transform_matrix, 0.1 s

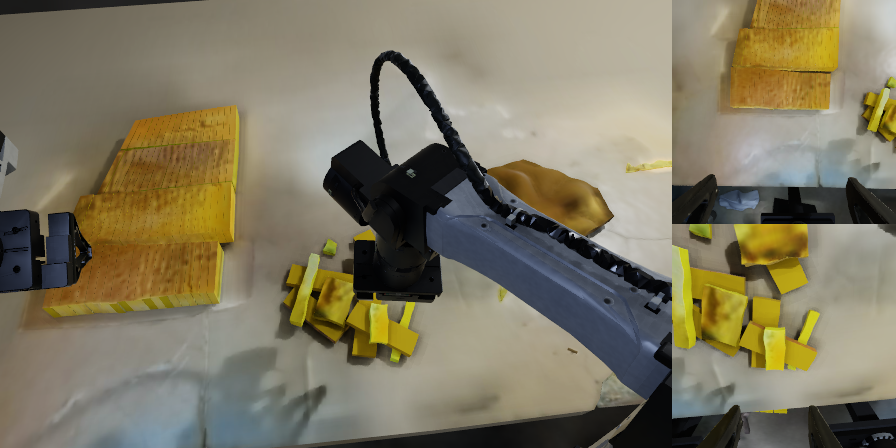R 268 -79 134, 5 0 -100, -16 -99 -1, 48. L 276 289 300, 46 -2 -89, -1 -100 1, 93. Camera 23 22 707, 53 -6 -84, -12 -99 0
right matrix: 0.986 -0.158 0.051 0.268 -0.158 -0.987 -0.003 -0.079 0.051 -0.005 -0.999 0.134; gripper: 0.048
left matrix: 0.890 -0.012 0.455 0.276 -0.006 -1.000 -0.016 0.289 0.455 0.011 -0.890 0.300; gripper: 0.093

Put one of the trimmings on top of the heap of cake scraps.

right matrix: 0.985 -0.175 0.008 0.268 -0.175 -0.985 -0.003 -0.074 0.008 0.002 -1.000 0.100; gripper: 0.041
